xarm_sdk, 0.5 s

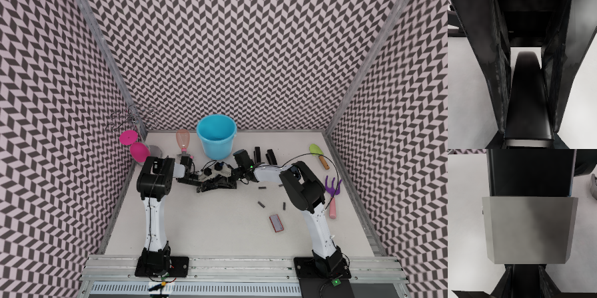R 363 104 49, 0 85 -53, 100 -1 -1, 28. L 363 113 12, -2 -92 -38, -100 1 3, 32. Camera -120 53 885, 64 2 -77, 1 -100 -2
right.set_servo_cartesian([363.1, 103.7, 49.5, -178.6, -57.9, 88.4])
right.set_gripper_position(258)
left.set_servo_cartesian([363.1, 112.5, 12.4, 175.9, -67.5, -86.7])
left.set_gripper_position(289)

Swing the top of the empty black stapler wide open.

right.set_servo_cartesian([361.0, 63.2, 110.4, -179.0, -56.0, 88.9])
right.set_gripper_position(220)
left.set_servo_cartesian([362.4, 112.5, 12.1, 176.3, -67.5, -86.9])
left.set_gripper_position(174)
